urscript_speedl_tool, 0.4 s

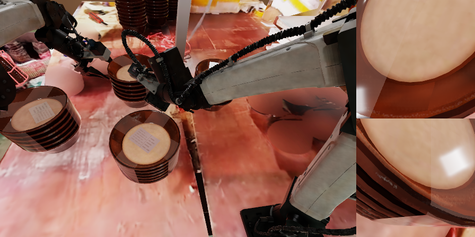R -50 365 412, -39 59 70, 48 -52 70, 59. L -224 352 494, 70 70 15, -22 41 -88, 60. Camera 465, 5 78 63, 100 -7 0

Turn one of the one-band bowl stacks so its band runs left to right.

speedl(in_tool([0.070, 0.039, 0.004, -0.10, 0.21, 0.06]), a=5) # right
rq_move(97) # right
speedl(in_tool([0.060, -0.002, 0.031, -0.02, 0.16, 0.01]), a=5) # left
rq_move(96) # left
